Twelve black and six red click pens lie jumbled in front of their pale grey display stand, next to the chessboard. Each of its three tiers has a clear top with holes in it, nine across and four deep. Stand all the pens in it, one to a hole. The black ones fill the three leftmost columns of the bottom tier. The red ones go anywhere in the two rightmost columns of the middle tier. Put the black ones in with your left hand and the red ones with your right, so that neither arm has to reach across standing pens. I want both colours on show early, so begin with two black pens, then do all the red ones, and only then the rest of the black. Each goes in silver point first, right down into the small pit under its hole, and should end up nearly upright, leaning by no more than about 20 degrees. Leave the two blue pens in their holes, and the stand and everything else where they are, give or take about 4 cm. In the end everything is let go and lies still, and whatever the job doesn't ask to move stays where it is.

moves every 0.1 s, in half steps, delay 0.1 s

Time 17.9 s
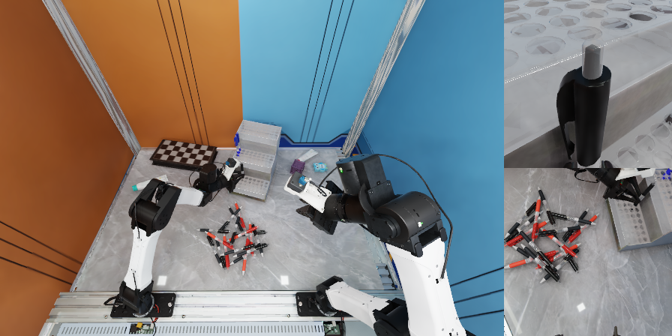C550 R531620322451573548548476585028 L489695408576527559561501421017

L460456461
L449422432500502498512
L442398413496504501512
L468396393487508506507
L496410380478510512500
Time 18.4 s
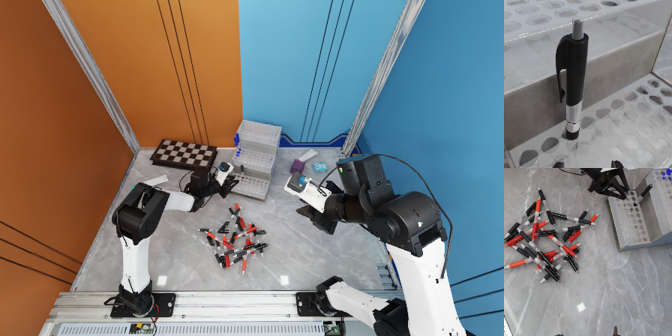C550 R531620322451573548548476585028 L482690397575532558561499421028

L548468376461514526500
L587524371445516539500
L601556363438516552500
L592556358438514562500
L564552355445510572500
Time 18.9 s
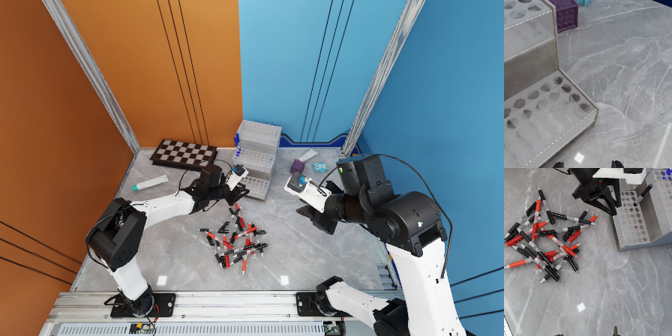C550 R531620322451573548548476585028 L497680374575553540551493414028

L544556351448510578500
L523562356454510588500
L509562364460512592500
L490558372468514594500
L471552375474516593500
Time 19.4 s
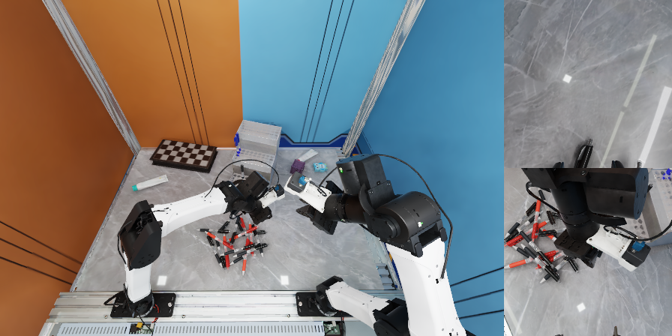C550 R531620322451573548548476585028 L517685348548586515540493409028

L451556396480514580500
L441556417484510566500
L440552449490504547500
L449542479495498532500
L465522494497496518500
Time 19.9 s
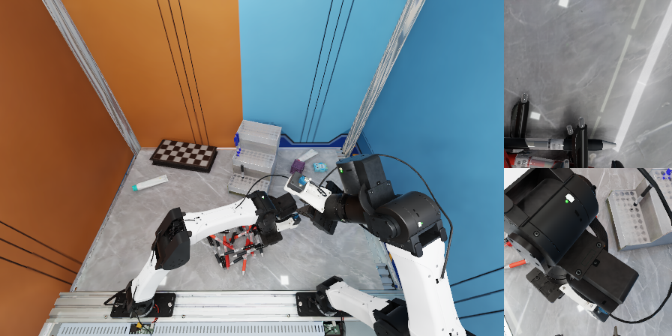C550 R531620322451573548548476585028 L516694331515599503530498405028

L472512495498496512500
L477510494496496510500
L477510494496496510500
L479508494496496510500
L479508494496496510500
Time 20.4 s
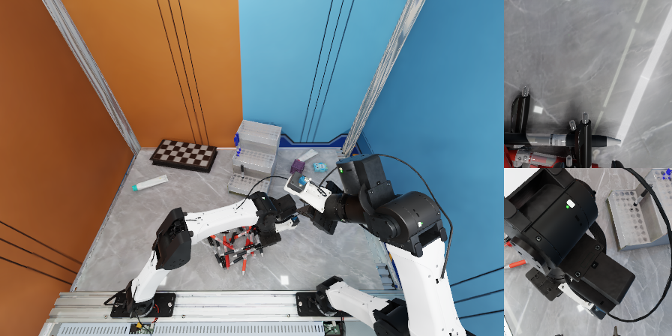C550 R531620322451573548548476585028 L515696331512599503530499405028

L481506495497496508500
L485506495497496506500
L490502498
L496498501
L500496502
